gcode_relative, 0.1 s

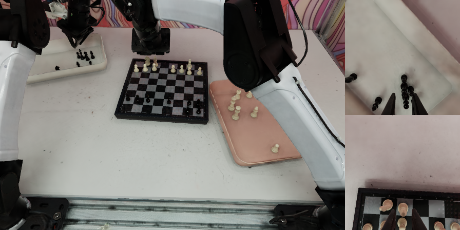R 469 66 74, 58 -1 -81, -1 -100 1, 19. L 525 323 65, 15 38 -91, 91 -40 -2, 19. Camera -141 -8 483, 66 2 -75, 3 -100 0

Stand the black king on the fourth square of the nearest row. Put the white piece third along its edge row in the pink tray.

T1 G91 G1 X0.1 Y0.1 Z-2.5 A0.0 B0.0 C0.0 S17.8
T2 G91 G1 X-0.4 Y0.1 Z-3.3 A0.0 B0.0 C0.0 S17.6
